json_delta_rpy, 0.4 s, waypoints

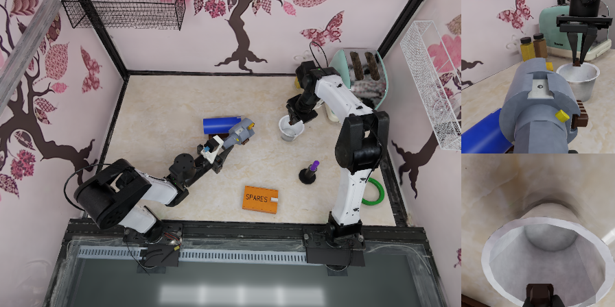R 413 -192 107, 7 14 -99, -82 -55 -14, 11. L 275 59 156, 72 -69 -5, -69 -71 -15, 34. Camera -130 20 875, 46 3 -89, 3 -100 -2

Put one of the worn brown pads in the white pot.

{"right": {"rotation": {"roll": -0.6, "pitch": 0.1, "yaw": 0.2}, "grip": 0.29}, "left": {"position": {"x": 0.4, "y": -0.3, "z": -0.2}, "rotation": {"roll": 0.1, "pitch": 0.1, "yaw": -0.3}, "grip": 0.00}}
